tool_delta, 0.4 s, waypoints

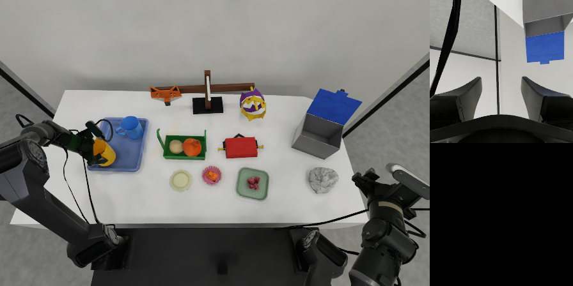R 452 528 165, 56 48 67, -75 -3 66, 57. L -443 767 344, 21 97 14, -60 1 80, 78. Camera 859, 2 89 46, 100 -2 0

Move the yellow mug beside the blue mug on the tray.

R500500500500500500501 L498504491499500500459
